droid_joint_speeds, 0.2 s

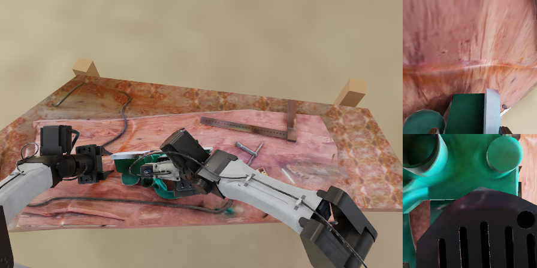R joints 50 104 75 -29 6 -49, 308 23 112, 42 33 -84, 89 3 46, 91. L joints -1 94 48 -18 27 -96, 348 229 57, 39 -46 -80, 91 8 40, 45. Camera -12 -30 893, 47 -1 -88, -3 -100 0

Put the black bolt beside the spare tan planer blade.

[-0.07, -0.26, -0.01, -0.26, -0.03, -0.05, 0.00, 0.38, -0.20, 0.18, -0.61, 0.20, 0.58, 0.50]
